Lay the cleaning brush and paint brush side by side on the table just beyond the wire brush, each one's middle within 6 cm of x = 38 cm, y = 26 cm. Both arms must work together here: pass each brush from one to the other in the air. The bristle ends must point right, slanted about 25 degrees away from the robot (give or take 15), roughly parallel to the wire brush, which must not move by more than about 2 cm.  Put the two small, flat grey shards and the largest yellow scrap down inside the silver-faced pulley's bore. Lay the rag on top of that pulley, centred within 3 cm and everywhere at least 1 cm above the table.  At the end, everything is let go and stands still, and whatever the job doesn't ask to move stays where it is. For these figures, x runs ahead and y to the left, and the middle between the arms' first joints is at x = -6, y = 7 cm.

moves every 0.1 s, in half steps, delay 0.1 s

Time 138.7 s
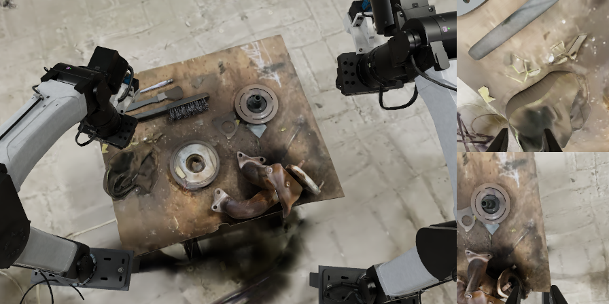C572 R557653332490596526599507514026 L438696320501600499597499475030

L445544511504438498500
L473532506502460500500
L488524499500476500500
L494514495500486500500
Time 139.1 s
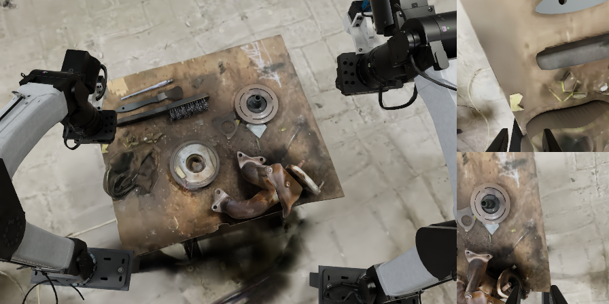C572 R557653332490596526599507514026 L431700322501600502600499499030

L495510491498492500500
L495510488498494500500
L493510485
L494510483
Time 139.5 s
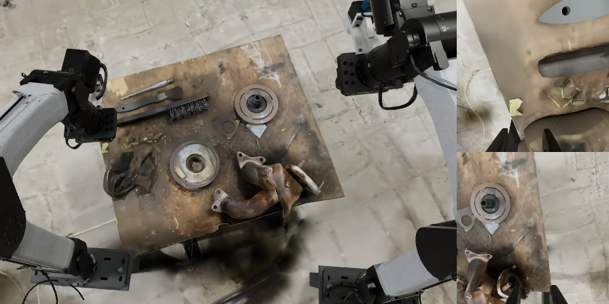C572 R557654332490596526599507514026 L431700323501600503600499502030

L495506488
L499500494
hold
hold
